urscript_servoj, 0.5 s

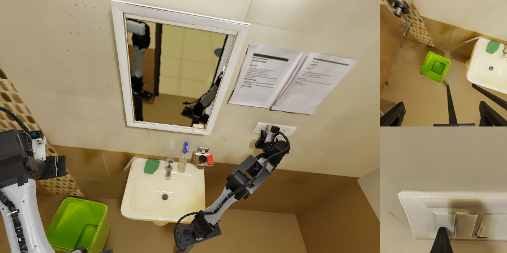R joints -68 111 71 33 -49 -6, 313 -669 429, 94 -32 -9, -32 -95 0, 0. L joints 12 76 99 -83 6 12, 275 269 519, 50 0 -86, -3 -100 -2, 93. Camera -146 18 1177, 57 -32 -75, -31 -94 16
servoj([-1.1899, 1.9450, 1.2370, 0.5736, -0.8549, -0.1041]) # right
rq_move(255) # right
servoj([0.2039, 1.3260, 1.7265, -1.4534, 0.0988, 0.2129]) # left
rq_move(0) # left

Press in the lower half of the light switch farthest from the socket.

servoj([-1.2139, 1.9421, 1.1780, 0.6148, -0.8618, -0.0987]) # right
